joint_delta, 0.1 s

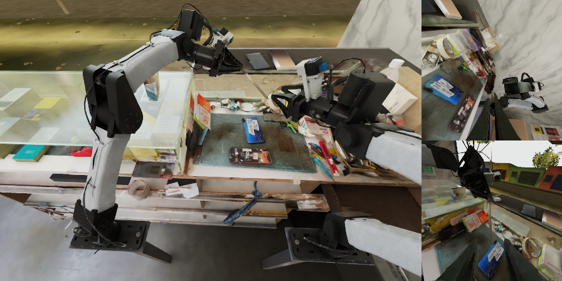R joints 6 61 35 17 -35 -12, 338 -178 258, 75 65 -13, 67 -74 12, 46. L joints -25 134 135 -39 65 -28, 447 -62 282, -7 -96 -26, -47 -20 86, 9. Camera -90 -1 549, 64 5 -77, 5 -100 -2

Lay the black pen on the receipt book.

R500499512495499500499 L488510508505524480494
